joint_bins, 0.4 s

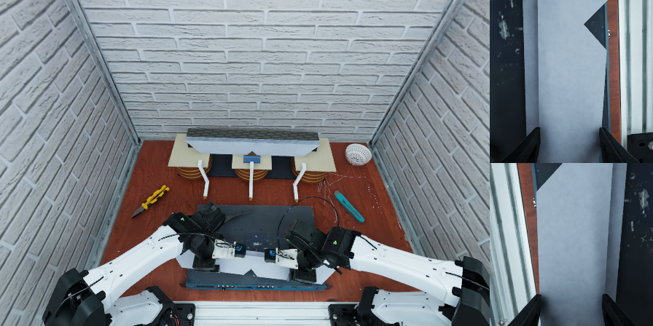R joints 58 70 47 -51 -8 -26, 110 -84 100, 3 31 -95, 100 -9 0, 59. L joints -39 68 47 -59 15 55, 134 137 102, -4 -31 -95, -100 9 1, 59. Camera -118 64 890, 63 -1 -78, 0 -100 1

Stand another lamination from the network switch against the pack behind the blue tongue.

128 130 129 129 128 128 117 128 130 128 129 128 129 117
